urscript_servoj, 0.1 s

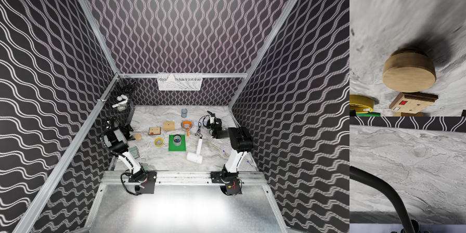R joints 4 109 44 37 0 0, 478 -272 59, 89 6 -46, 7 -100 2, 23. L joints 35 109 82 -68 25 -79, 313 434 85, 17 -38 -91, 91 42 0, 92. Camera -126 58 887, 63 1 -78, 1 -100 -1
servoj([0.0700, 1.9071, 0.7762, 0.6529, -0.0024, -0.0029]) # right
rq_move(192) # right
servoj([0.6159, 1.9048, 1.4328, -1.1835, 0.4355, -1.3783]) # left
rq_move(2) # left

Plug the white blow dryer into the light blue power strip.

servoj([0.0698, 1.9111, 0.7796, 0.6640, -0.0021, 0.0034]) # right
rq_move(222) # right
rq_move(1) # left
